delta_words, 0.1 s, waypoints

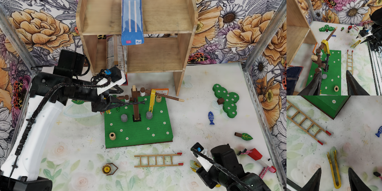R 230 817 204, -22 86 47, 75 -16 64, 52. L -69 591 360, 82 56 16, 19 0 -98, 45. Camera 926, 1 85 53, 100 -1 0

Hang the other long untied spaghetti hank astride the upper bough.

R right 19 down 17 near 26 tipnear 8 ccw 10 tipright 2 L right 0 tipaway 0 open 1
